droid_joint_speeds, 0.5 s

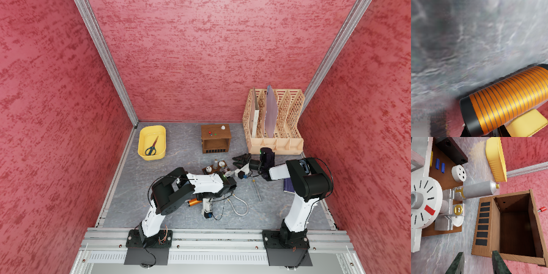R joints 10 109 40 37 -50 -101, 376 -109 72, 40 85 -34, 37 19 91, 30. L joints -61 116 73 -64 -26 102, 205 90 21, 25 46 -85, -27 88 39, 21. Camera -119 63 891, 63 -1 -77, 0 -100 1

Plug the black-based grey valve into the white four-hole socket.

[0.00, 0.00, 0.00, 0.00, 0.00, 0.00, 0.68, 0.35, -0.32, 0.11, 0.21, 0.59, -0.36, 0.85]
